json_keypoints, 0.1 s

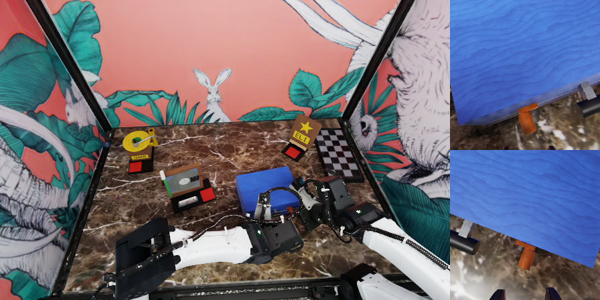R 228 -197 106, 47 26 -84, 49 -87 1, 25. L 206 -66 97, 69 -14 -71, -20 -98 0, 26. Camera -86 54 827, 63 -3 -78, -6 -100 -1
{"right": {"points": [171.1, -228.9, 207.1, 216.5, -178.0, 105.9, 238.6, -216.8, 106.2]}, "left": {"points": [123.0, -48.9, 181.5, 201.4, -88.7, 96.6, 210.6, -43.5, 96.5]}}

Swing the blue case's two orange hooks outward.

{"right": {"points": [169.5, -228.3, 206.1, 221.1, -174.6, 109.2, 242.7, -214.8, 109.2]}, "left": {"points": [123.0, -48.9, 181.5, 201.4, -88.9, 96.6, 210.6, -43.3, 96.5]}}
